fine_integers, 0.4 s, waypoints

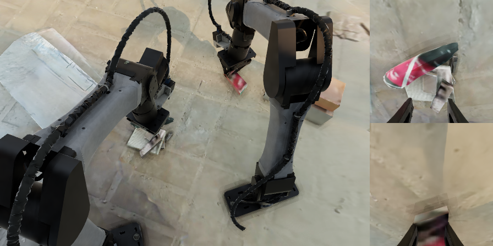R 386 -282 30, -5 3 -100, 19 -98 -4, 33. L 259 20 80, 1 -2 -100, -75 -66 1, 45. Camera -2 15 697, 36 -13 -92, -31 -95 2
38629,-28208,3014,-30886,-3056,799,3347,25937,1969,7964,28469,-12860,272,4451

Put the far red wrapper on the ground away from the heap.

39806,-28971,1913,-31247,-2766,151,4782,25640,2135,7519,28531,-13013,-58,4380
